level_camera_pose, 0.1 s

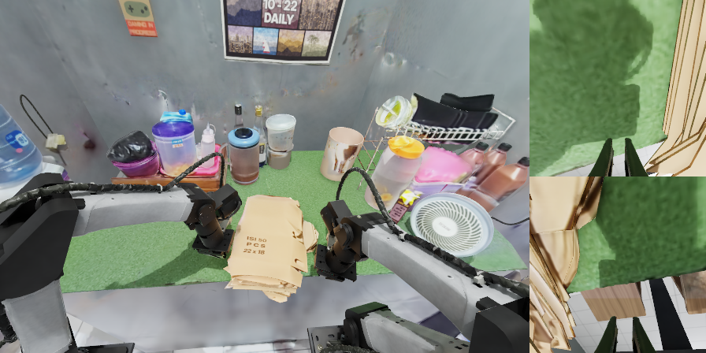R 188 590 252, -10 99 5, 96 11 -27, 16. L -104 598 308, 16 99 -1, 97 -16 -17, 13. Camera 637, 3 67 74, 100 -4 0
R547647313490599505596511473016 L474649327516599499597484483013

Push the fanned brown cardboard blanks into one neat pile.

R550647318492600501597508477007 L466648316511599505598490483003
